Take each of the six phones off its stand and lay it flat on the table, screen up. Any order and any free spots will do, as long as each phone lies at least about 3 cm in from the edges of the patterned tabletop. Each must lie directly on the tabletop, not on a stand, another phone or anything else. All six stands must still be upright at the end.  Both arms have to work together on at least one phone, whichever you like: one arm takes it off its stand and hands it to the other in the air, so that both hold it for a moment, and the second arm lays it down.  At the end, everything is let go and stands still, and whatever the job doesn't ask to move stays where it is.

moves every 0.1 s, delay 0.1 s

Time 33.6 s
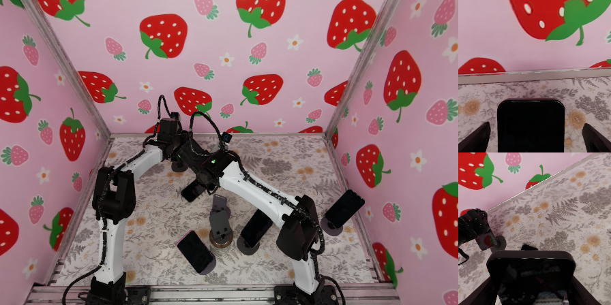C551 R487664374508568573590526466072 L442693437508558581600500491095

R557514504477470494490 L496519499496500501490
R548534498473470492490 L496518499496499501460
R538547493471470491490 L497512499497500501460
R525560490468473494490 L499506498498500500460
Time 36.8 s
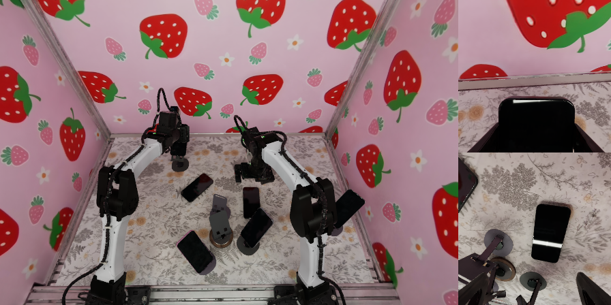C551 R515691367481598508598518511095 L441690441507560579600500491071

R461462450525477517500 L500505499
R457468443527476514500 L500505499
R456471445529476513500 L500505499
R455479446527478511500 L500505499
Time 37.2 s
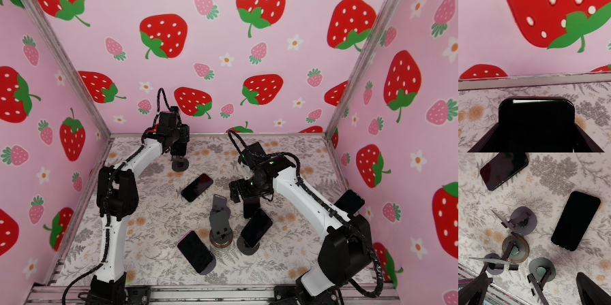C551 R507681347466591522589524538095 L441690441507560579600500491071

R456485447525480509500 L500505499
R455489449522483508500 L500505499
R454490449520486508500 L500504499
R455492452517489508500 L500503499
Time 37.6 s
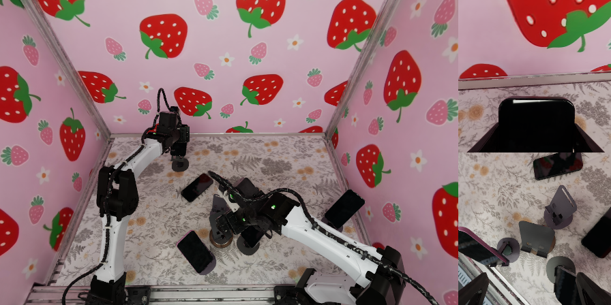C551 R495680325454583530573517566095 L441690440507561579600500491071

R455493455515491508500 L500503500
R460495464512494508500 L500503500
R463496471510496508500
R469499483507499507500 L500502500
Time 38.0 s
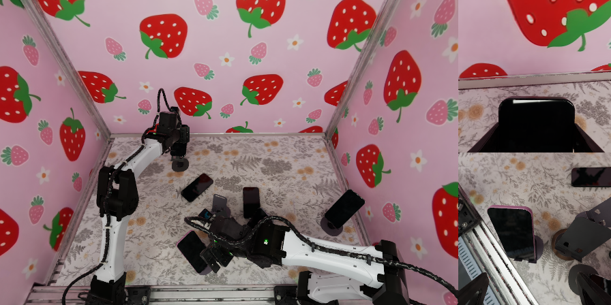C551 R483680307446578532560509579095 L441690440507561579600500491071

R473503490505500506500
R481502498503501505500
R486499500502502505500
R489497501501502505500
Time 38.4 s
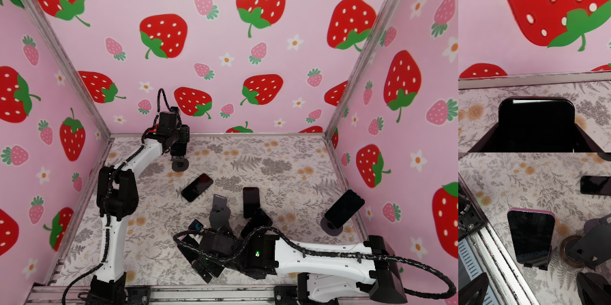C551 R478681304444575535558506581095 L441690440507561579600500491071

R490497500500501504500
R491498499500500504500
R491498499500500504500
R492498499500500503500
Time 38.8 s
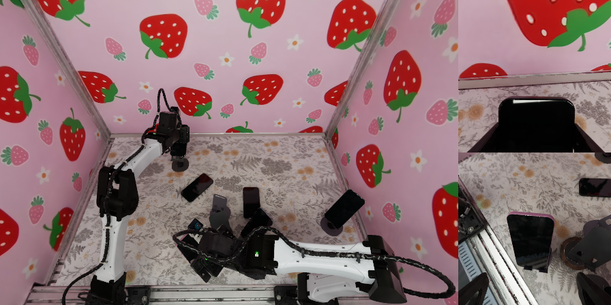C551 R477681304443574536559506580095 L441690440507561579600500491071

R495500499
R497500499
hold
hold
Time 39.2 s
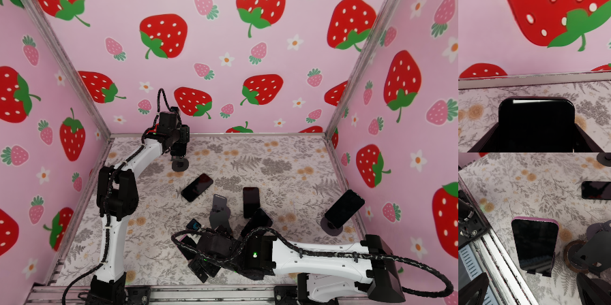C551 R475681304442573536559508580095 L441690440507561579600500491071

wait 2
R494507503499502498500 L496495495498501500490
R487513506499504496500 L493488491496502500490
R480521511498506494500 L482487482492505500490
R475521515498508494500 L472482476490506500490
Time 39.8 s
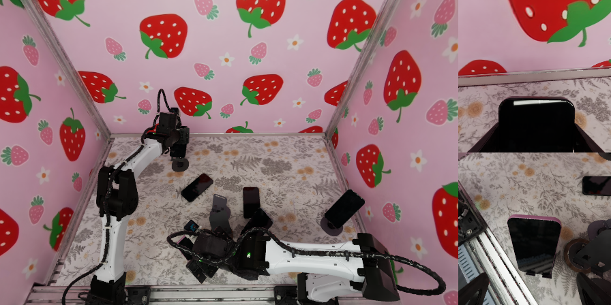C551 R473686304446576536561506579095 L441692439508564576599500489071

R476515517498507496500 L458482469491507498490
R480511518499506497500 L449487463491507497490
R486506516500505498500 L448505459489506497490
R490502514500504499500 L452521461488506498490
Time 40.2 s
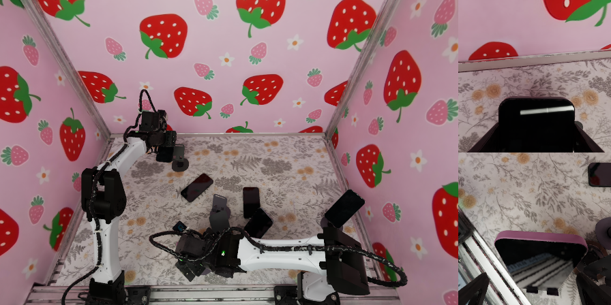C551 R467694307455581536565502576095 L426692430511572568599497486071

R493498510500503500500 L463536461484507500490
R496495509 L471542460481509502490
R497493508 L477544460478510504490
R498494507 L479550459476510506490
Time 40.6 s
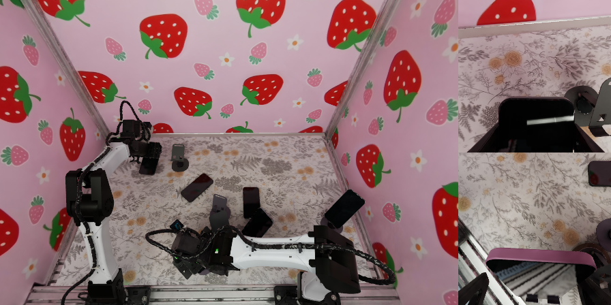C551 R465695308457582537566501575095 L410703420512582555599496484071

R498494506500502501490 L482557460474509506490
R498494506500502501490 L485562460473509506490
R499495505500501501460 L489553467478507505490
R501499503500501500460 L492538476484505505490
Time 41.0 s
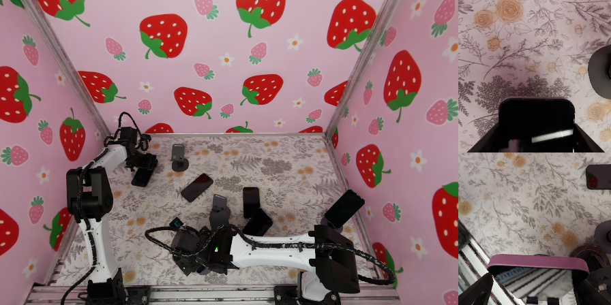C551 R464694310456581538567502574079 L405718410511593536597497477071

R502501500500500499460 L495525485490503503490
R501501500500500499460 L496521490493502502490
R500496501500500499460 L497517491494501501490
R499491502 L497514492495500501490
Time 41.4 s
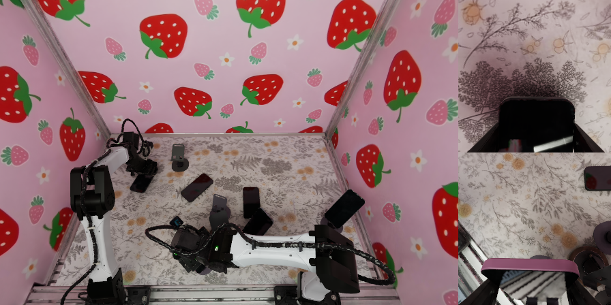C551 R464694310456581538567502574071 L404725407510595529597498474071

R498484503 L497511492496500501490
R496478503 L497510493496500501490
R496477501 L498510492496500501514
R498479499 L498509491495500501513
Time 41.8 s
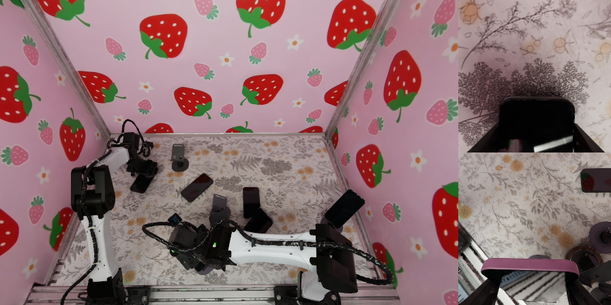C551 R464690311457582538568501573071 L404725407509595529596499474071

R501487498 L498504491495500501524
R501491498 L498500492496500500513
R500493498 L499487492497500500507
R498492499 L500475494499501500500
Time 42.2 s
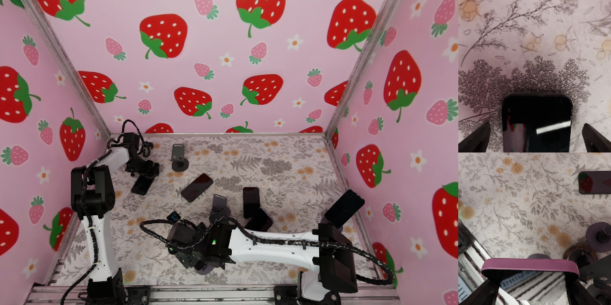C551 R464688311459583538568501573071 L403725406509596528596499473095

R497491499501499503490 L509466491504505498500
R496491499501499503490 L517459489508509497500
R496491499501499503490 L529460486511511494500
R497492500501499503490 L537466488512512491500
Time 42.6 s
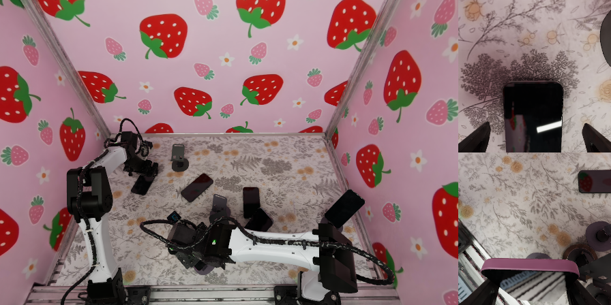C551 R464687311459583538568500573071 L404719404510595529595499470095

R498494500 L538478492511511491500
R499495500 L536486496509510493500
R499495500 L526490500507507495500
R499495500 L517489501506505496500
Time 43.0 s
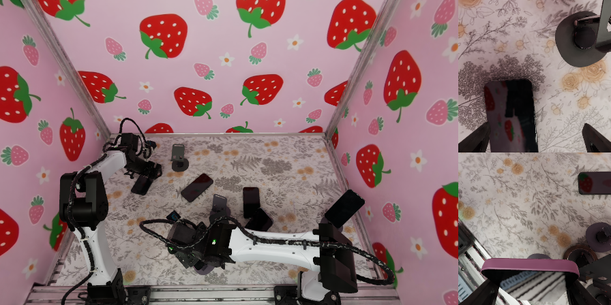C551 R464687311458583538568501573071 L412715400518592536592496462095

R499496500 L511488501504503497500
L509487500503503497500
L508487499503503498500
L508487499503502498500
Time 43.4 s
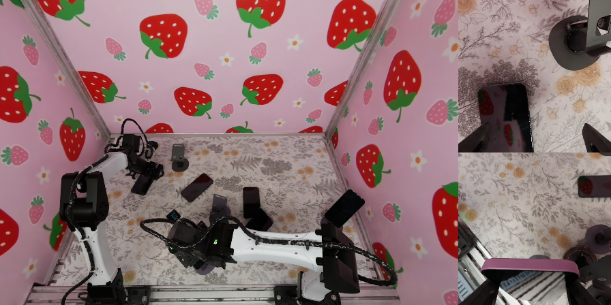C551 R464685311456582538568502574071 L414715401520591537592496460095

L507489499502502498500
L506494499
L504500498
L502503498
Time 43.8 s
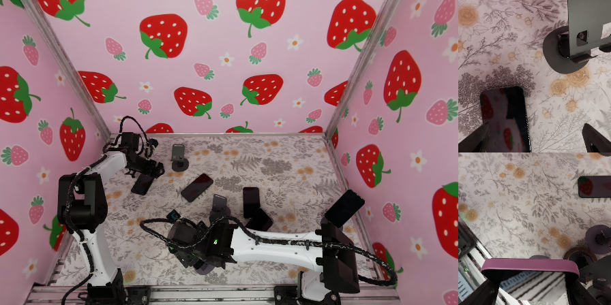C551 R464685311456581538568502574071 L415711401522589540591495459095

L501503498
L500503498
L500503498
L499503498
L499503498
L499502499
L499502499
L499502499
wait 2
R507496499497501500490 L507498494501501500500
R513490498495502500490 L514494488502502499500
R524485497492504500490 L529485477505505497500
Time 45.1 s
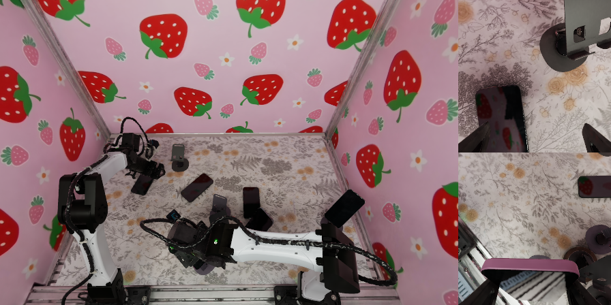C551 R464685311456582538567502574071 L416713399523590538591494458095

R532482498489506500490 L539471473509507495500
R546480500485509500490 L550461469513509493500
R557480500481510499490 L555457467515510491500
R570481500478512499490 L557460465515510489500
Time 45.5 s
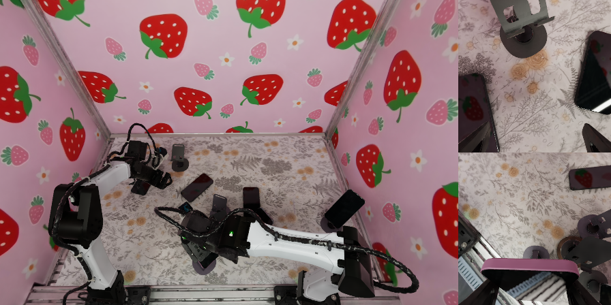C551 R474678312456583534572509569071 L429708386530588538586493449095

R578484498477513498490 L558462464514510488500
R582490495478513497490 L557462464514510487500
R584496492479512496490 L558460464515510486500
R583502490480511496490 L559461464515509485500
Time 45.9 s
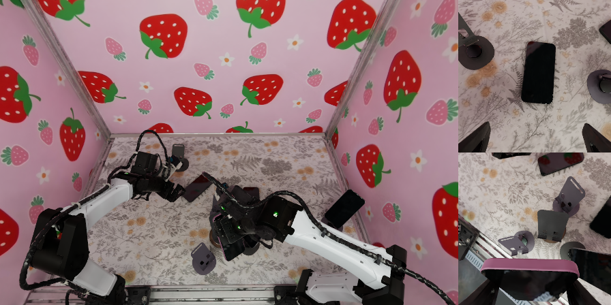C551 R497668317458586530583522552071 L448698370543580542576493435095

R583506489481510495490 L560462464515509485500
R576510487481508496490 L559468465513507486500
R569512486481506496490 L558472467512505487500
R562518485480504497490 L555477470511502489500
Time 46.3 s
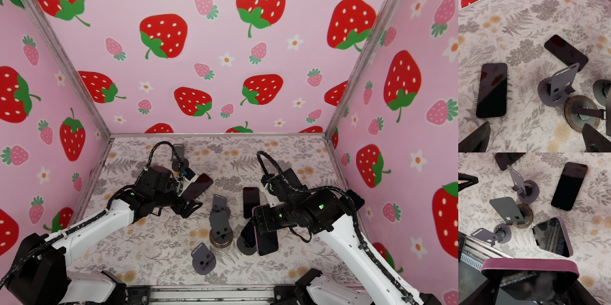C551 R525666321466589529592526529071 L468689353559569542563492423095

R558521486479504499490 L554479472510500490500
R549530487478504499490 L556480472510499490500
R541538490475504500490 L558480471510498490500
R527549492472505499490 L557483473509497490500
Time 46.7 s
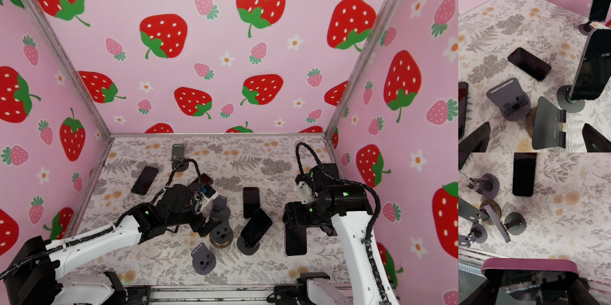C551 R547672321475595521597523508071 L487686337569562539553494416095

R520555495471507498490 L556487476508497491500
R511564497469510495490 L551488485507495492500
R506568499468512492490 L549483490507495491500
R500571500468514490490 L541480499506494490500
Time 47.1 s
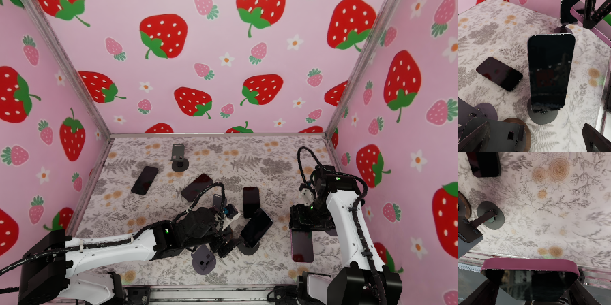C551 R555689322480598496598520495071 L504687323572559537547497412095

R495571499469514489490 L533482505505494491500
R493565498473514489490 L521484510504493492500
R492559497476513490490 L514485511503494493500
R492546494481510492490 L509485510503495493500
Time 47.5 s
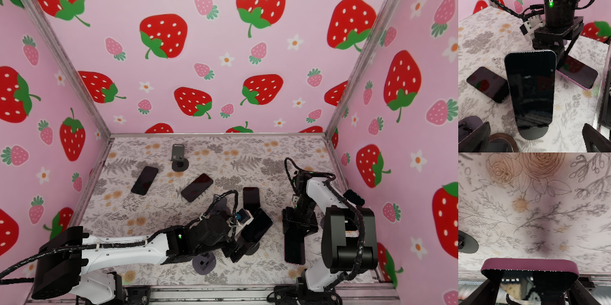C551 R553711326488595472598507481071 L512687321573556539548498412095

R493536490484508495490 L509485509502495493500
R495524486487506497490 L509486508502496493500
R497519483489504498490 L508487508502496494500
R497511479489503499490 L507488507502497495500
